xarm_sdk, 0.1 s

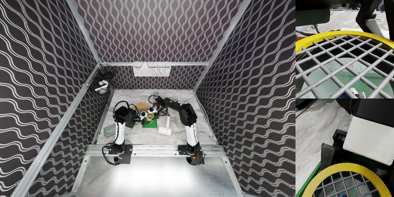R 281 43 93, -39 74 -54, 88 47 0, 79. L 279 49 45, 10 -98 -14, -99 -10 0, 70. Camera -126 58 887, 63 1 -78, 1 -100 -1
right.set_servo_cartesian([281.4, 42.8, 93.3, 179.8, -57.1, 118.1])
right.set_gripper_position(724)
left.set_servo_cartesian([278.7, 48.9, 44.6, -179.8, -81.7, -84.3])
left.set_gripper_position(636)

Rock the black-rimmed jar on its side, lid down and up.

right.set_servo_cartesian([281.4, 41.9, 88.0, 180.4, -56.6, 117.5])
right.set_gripper_position(625)
left.set_servo_cartesian([278.8, 48.9, 44.7, -179.8, -81.7, -84.3])
left.set_gripper_position(555)
